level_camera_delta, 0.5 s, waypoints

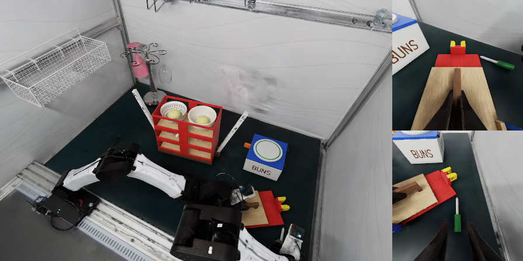R 280 749 193, 35 63 70, 90 -1 -44, 37. L 182 775 335, 86 50 8, 10 -2 -99, 12. Camera 817, 0 73 68, 100 0 0

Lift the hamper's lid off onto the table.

R500500500500500500501 L500505510503492498488
